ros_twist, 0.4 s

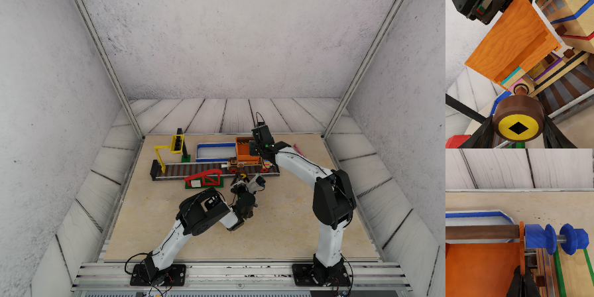R 505 -106 177, 75 1 -66, 3 -100 1, 4. L 382 -26 104, 100 4 -1, 2 -71 -70, 51. Camera -125 54 880, 66 1 -75, 0 -100 -1

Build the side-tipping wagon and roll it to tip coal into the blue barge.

right_twist: {linear: {x: 0.000, y: 0.000, z: 0.000}, angular: {x: 0.00, y: 0.00, z: 0.00}}
right_gripper: {position: 0.000}
left_twist: {linear: {x: 0.028, y: 0.002, z: -0.001}, angular: {x: 0.00, y: 0.00, z: 0.01}}
left_gripper: {position: 0.010}
